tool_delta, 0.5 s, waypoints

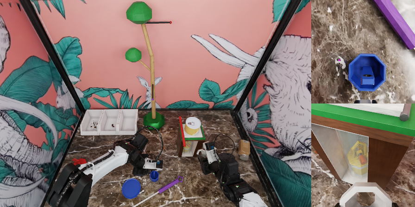R 227 740 361, -29 50 82, 94 -1 34, 45. L -47 809 311, 41 91 -5, -16 2 -99, 10. Camera 882, -1 71 70, 100 1 0

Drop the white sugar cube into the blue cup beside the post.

R500501499500500500455 L504502497497504502498
